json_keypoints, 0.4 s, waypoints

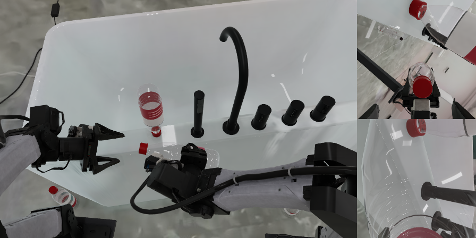R 226 19 644, 83 10 -55, 56 -19 81, 60. L 214 211 688, 33 -82 -46, 57 -21 79, 73. Camera -84 -4 1285, 56 8 -83, 9 -100 -4
{"right": {"points": [126.7, 6.4, 710.6, 203.4, 26.2, 612.1, 248.2, 11.4, 676.3]}, "left": {"points": [174.3, 309.9, 743.1, 240.5, 201.1, 724.5, 187.1, 221.0, 651.0]}}

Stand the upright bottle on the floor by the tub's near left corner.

{"right": {"points": [128.3, 12.4, 701.1, 207.3, 27.4, 605.6, 246.7, 15.7, 661.3]}, "left": {"points": [173.5, 303.6, 741.5, 238.9, 193.6, 727.0, 183.4, 209.9, 653.7]}}
